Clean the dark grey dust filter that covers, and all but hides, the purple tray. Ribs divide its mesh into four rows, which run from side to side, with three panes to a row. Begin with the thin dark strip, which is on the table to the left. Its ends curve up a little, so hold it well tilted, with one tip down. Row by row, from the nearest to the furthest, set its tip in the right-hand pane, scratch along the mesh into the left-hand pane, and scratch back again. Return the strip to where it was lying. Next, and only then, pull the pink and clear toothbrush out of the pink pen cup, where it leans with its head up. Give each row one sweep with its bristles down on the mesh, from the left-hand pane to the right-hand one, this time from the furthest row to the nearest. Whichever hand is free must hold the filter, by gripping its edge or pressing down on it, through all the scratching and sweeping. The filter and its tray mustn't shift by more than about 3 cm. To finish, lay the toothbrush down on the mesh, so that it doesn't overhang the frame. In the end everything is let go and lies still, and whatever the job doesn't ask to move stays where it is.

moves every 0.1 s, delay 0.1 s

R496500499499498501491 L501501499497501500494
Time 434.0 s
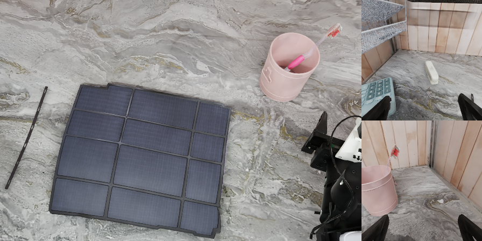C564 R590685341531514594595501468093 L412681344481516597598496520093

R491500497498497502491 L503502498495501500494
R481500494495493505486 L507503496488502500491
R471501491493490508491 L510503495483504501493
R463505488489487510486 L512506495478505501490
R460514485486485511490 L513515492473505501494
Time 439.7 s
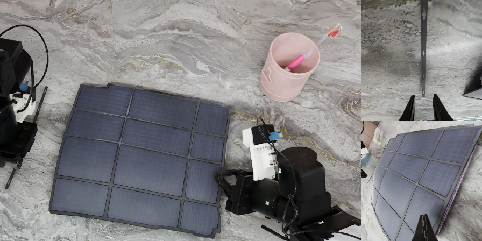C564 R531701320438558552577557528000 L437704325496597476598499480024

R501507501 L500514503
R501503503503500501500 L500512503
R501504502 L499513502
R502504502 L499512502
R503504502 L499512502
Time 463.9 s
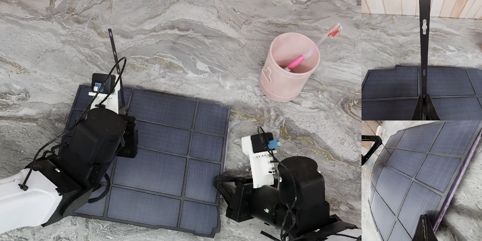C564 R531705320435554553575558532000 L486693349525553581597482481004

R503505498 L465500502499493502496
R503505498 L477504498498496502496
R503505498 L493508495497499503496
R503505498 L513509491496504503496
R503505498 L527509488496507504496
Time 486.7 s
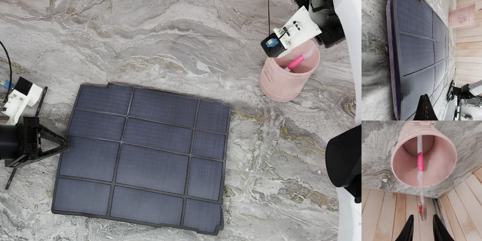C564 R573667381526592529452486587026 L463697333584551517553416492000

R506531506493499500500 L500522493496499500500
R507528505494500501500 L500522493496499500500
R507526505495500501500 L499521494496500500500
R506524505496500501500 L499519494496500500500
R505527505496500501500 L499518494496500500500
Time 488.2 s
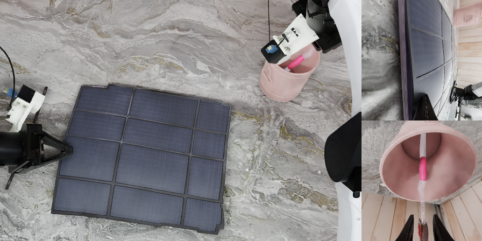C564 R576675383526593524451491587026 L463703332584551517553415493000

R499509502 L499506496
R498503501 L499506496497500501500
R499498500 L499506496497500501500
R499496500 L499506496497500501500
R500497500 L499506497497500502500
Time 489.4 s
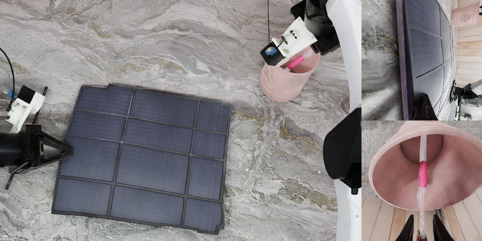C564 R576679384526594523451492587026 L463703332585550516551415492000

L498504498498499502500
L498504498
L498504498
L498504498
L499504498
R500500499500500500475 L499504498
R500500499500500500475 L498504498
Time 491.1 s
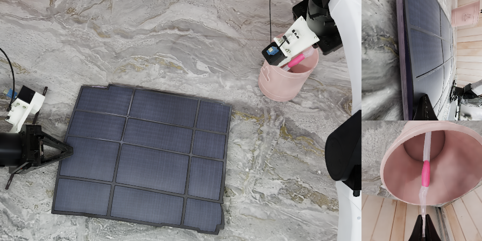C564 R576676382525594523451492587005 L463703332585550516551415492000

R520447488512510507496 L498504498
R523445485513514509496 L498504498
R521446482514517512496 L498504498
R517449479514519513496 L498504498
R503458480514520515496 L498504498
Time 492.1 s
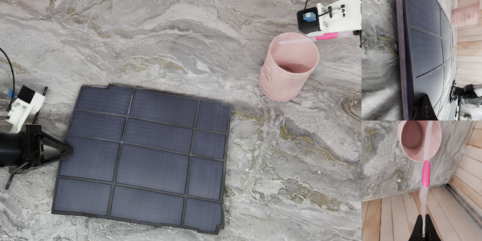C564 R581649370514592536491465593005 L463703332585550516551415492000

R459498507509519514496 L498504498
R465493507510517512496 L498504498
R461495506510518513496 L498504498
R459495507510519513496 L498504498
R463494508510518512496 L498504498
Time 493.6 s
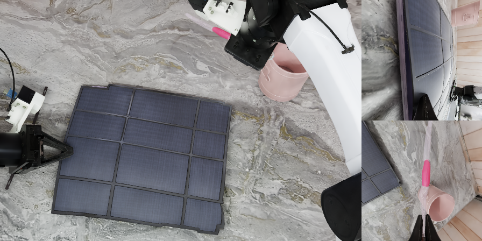C564 R538660367501591541551465578005 L463703332585550516551415492000

R459507513511519513496 L499504498
R458510514511519513496 L498504498
R469508514509515510496 L498504498
R468510515509516511496 L498504498
R465514516508517511496 L499504498
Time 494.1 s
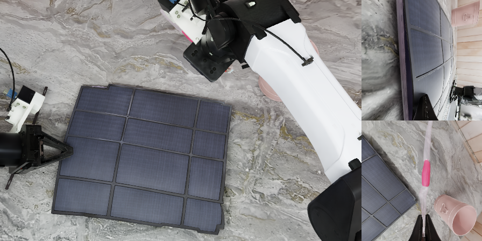C564 R524665365497589545567468567005 L463703332585550516551415492000

R459522515508518511496 L498504498
R465519513506514509496 L498504498
R465521513506514509496 L498504498
R464520514507516510496 L498504498
R459522514508517511496 L498504498
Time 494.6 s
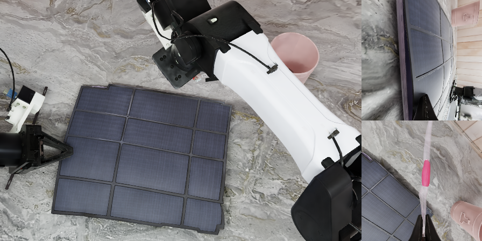C564 R513671365496587549579473555005 L463703332585550516551415492000

R465519512507514509496 L498504498
R464519512506514509496 L499504498
R464519514507516510496 L499504498
R459521515508518511496 L498504498
R465514514508514510496 L498504499
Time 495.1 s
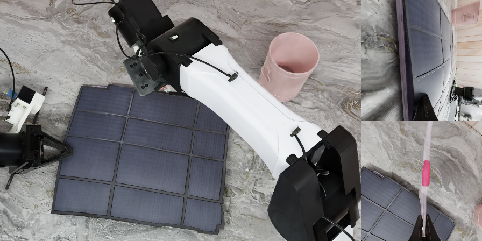C564 R501680365496586551588479543005 L463703332585550516551415492000

R463512513509514511496 L498504498
R463510515509515512496 L499504498
R461511516510516512496 L498504498
R466511514508513510496 L498504498
R473514511507512508496 L498504499
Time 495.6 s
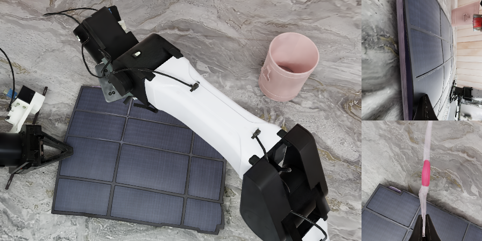C564 R489687364494584554594487530005 L463703332585550516551415492000

R478512512507510507496 L498504498
R481510514508510506496 L498504498
R482510513507508506496 L498504498
R483507512507507505496 L499504498
R486506511507505504496 L499504498
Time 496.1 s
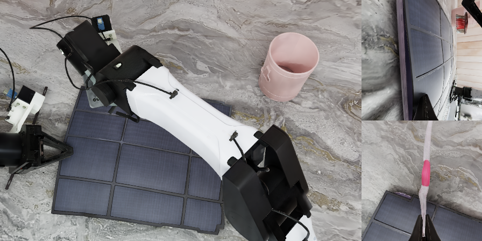C564 R484693364495583555597490523005 L463703332585550516551415492000

R488506511507504504496 L498504498
R490508511506504503496 L498504499
R492512510505503502496 L498504498
R493512509505503501496 L498504498
R493513508504503501496 L498504498
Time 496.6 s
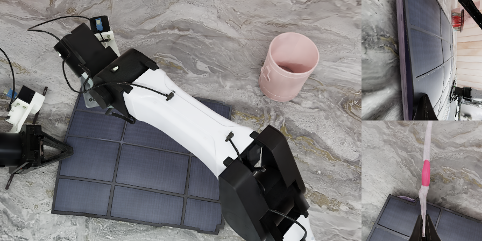C564 R482694365494582557598493521005 L463703332585550516551415492000

R494512507504503501496 L498504498
R494510507504503501496 L498504498
R494509507504503501496 L498504498
R494507508504503501496 L498504498
R494507508504503501496 L499504498
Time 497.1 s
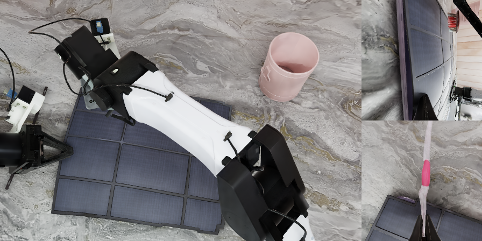C564 R482695365494582557598493520005 L463703332585550516551415492000

R494506506504502501496 L499504498
R495502505503501501496 L498504498
R496496503 L498504499
R498496502 L498504499
R500497501 L498504498
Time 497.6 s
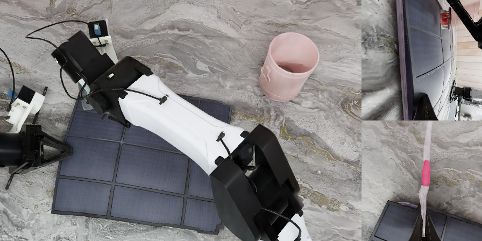C564 R480698366495580560598493518005 L463703332585550516551415492000

R500498501 L498504498
L498504498
L499504498
L498504498
L498504498
L498504498
L499504498
L498504498
R500502500 L498504498
R500505500 L498504498
R500510500 L499504498
R500514501 L498504498
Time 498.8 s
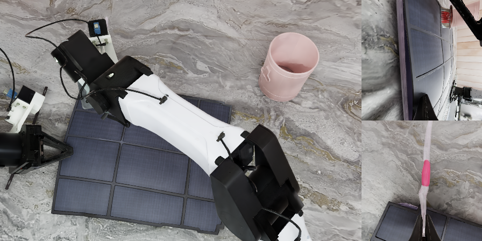C564 R480697367494579561598493518005 L463703332585550516551415492000

R504512502 L498504498
R508510502499500500496 L498504498
R518509499 L498504498
R525507496 L498504498
R537498495 L498504498
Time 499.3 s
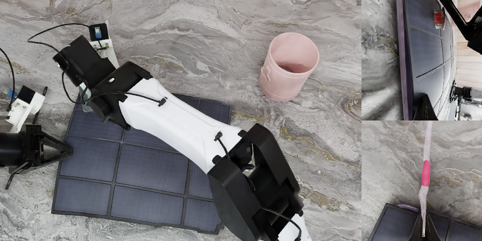C564 R481700367494579561598494518005 L463703332585550516551415492000

R547497494 L499504498
R542497495 L499504498
R540497495 L498504498
R538496493500497501496 L498504498
R542496490500497501496 L498504498
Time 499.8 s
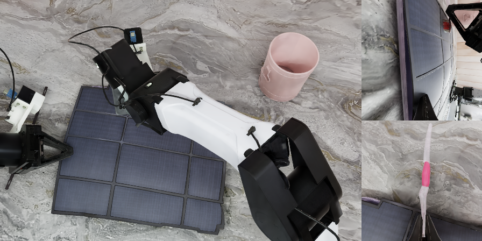C564 R495701366496579561599493515005 L463703332585550516551415492000

R545497491500497501496 L498504498
R545496493500497501496 L498504498
R543496493500497502496 L498504498
R543496492500496502496 L499504498
R542496491501496502496 L498504498
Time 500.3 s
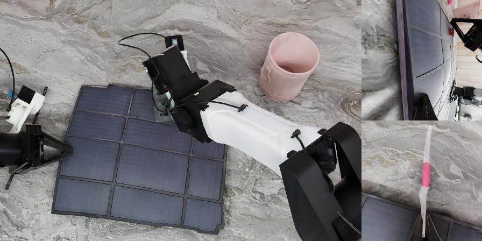C564 R513702364497579561599493515005 L463703332585550516551415492000

R532495493501496501496 L498504498
R526496492500496501496 L498504498
R522497491499496501496 L499504498
R514488491500496501496 L498504498
R507480493501496500496 L498504498
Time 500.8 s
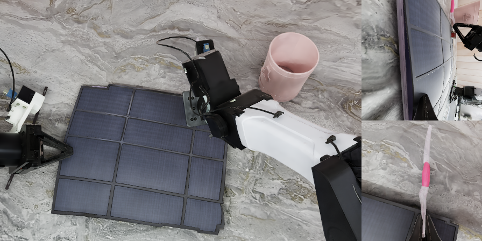C564 R528702362497580560599493515005 L463703332585550516551415492000

R493472492500496500496 L498504498
R485467490499497500496 L499504498
R473466490 L498504498
R463469488 L498504499
R464476485 L498504499
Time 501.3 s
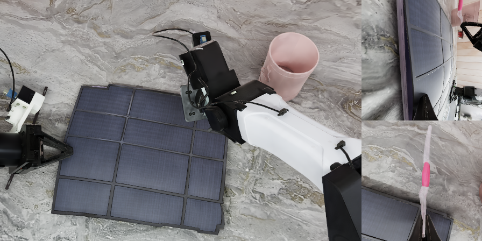C564 R523694361495579560598492518005 L463703332585550516551415492000

R466487486499501500496 L498504498
R468498487498503499496 L498504498
R466506487498503498496 L498504498
R478508489498503498496 L499504498
R477505490499503498496 L499504498
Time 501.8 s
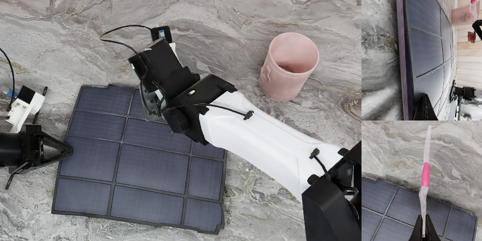C564 R506688357492578562598493521005 L463703332585550516551415492000

R474501492500503499496 L498504498
R465499494501503499496 L498504499
R474501492 L498504499
R474504490 L498504498
R475505491499503498496 L498504498
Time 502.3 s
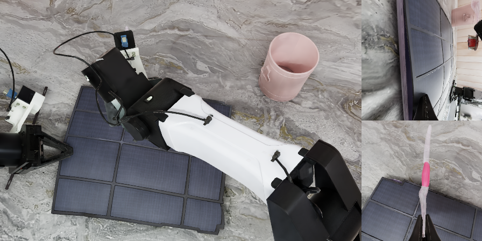C564 R492688355492577564598494521005 L463703332585550516551415492000

R469504493500503498496 L499504498
R469510492500502499496 L499504498
R472515491500502499496 L498504498
R487525494499503498496 L498504499
R499531496499503498496 L498504499
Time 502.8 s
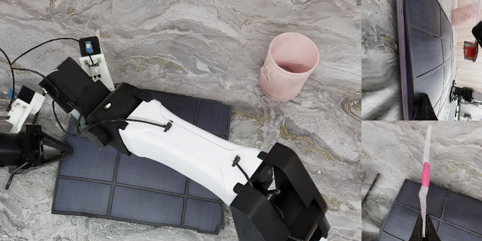C564 R477690353491576564598495520005 L463703332585550516551415492000

R506530498499503498496 L498504498
R507528500 L498504498
R508517503501502500496 L498504498
R511507505501502501496 L499504498
R520502502 L499504498
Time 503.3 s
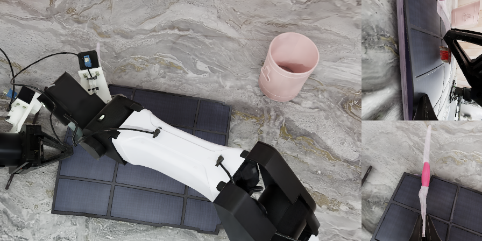C564 R477698352493577564598494519005 L463703332585550516551415492000

R527498499 L498504499
R541496497 L498504499
R550498495 L498504499
R544498495 L498504499
R541498494 L498504499
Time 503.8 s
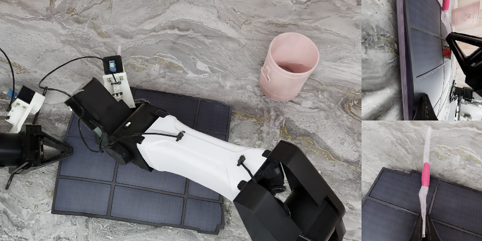C564 R489699351494576565599494516005 L463703332585550516551415492000

R539498493 L498504499
R543498490499497501496 L499504498
R531497493499497501496 L499504498
R530497494500497501496 L498504498
R532497493500496502496 L498504499
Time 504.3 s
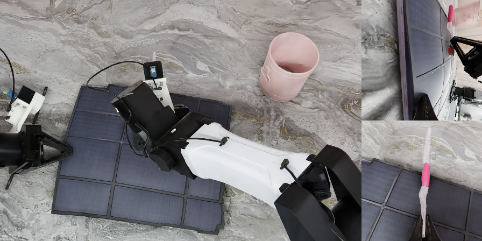C564 R505700350496576565599493515005 L463703332585550516551415492000

R540498490500497501496 L498504499
R546498491 L498504498
R545498492500497501496 L498504499
R532497492500496501496 L498504498
R526498491499496501496 L499504498
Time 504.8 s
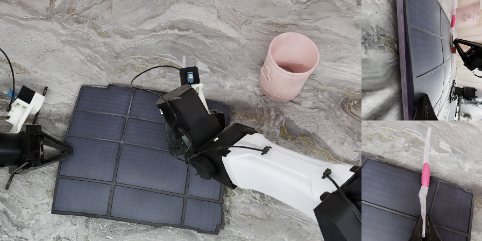C564 R521701348496576565599493514005 L463703332585550516551415492000

R520499491499496500496 L499504498
R512490492500496501496 L498504498
R506481493501496501496 L498504499
R493473492500497500496 L498504499
R485468491498497500496 L498504499
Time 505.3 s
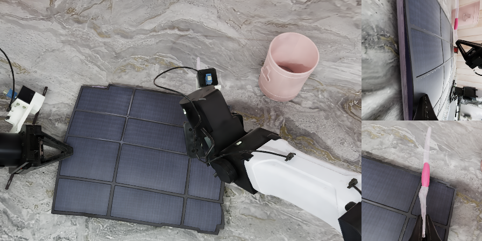C564 R527699347496576565599492516005 L463703332585550516551415492000

R473470490 L498504499
R465475486500499500496 L498504499
R467485483 L499504498
R468496483499502498496 L499504498
R469503486498503498496 L498504498
